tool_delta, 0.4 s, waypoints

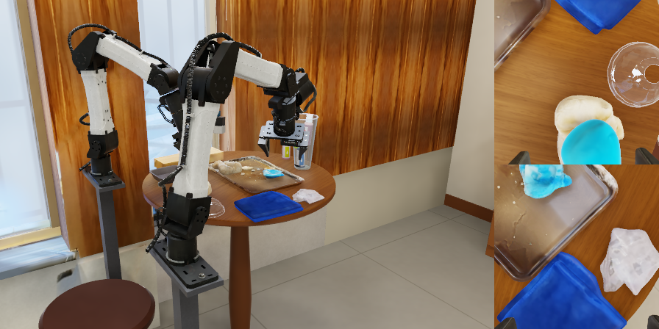R 102 378 1195, 5 90 43, 98 4 -19, 84. L -136 401 1238, 38 90 -22, -28 -12 -95, 69. Camera 518, 0 32 95, 100 0 0

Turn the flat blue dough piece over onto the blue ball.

R581473596520509457495 L564459480478539426506
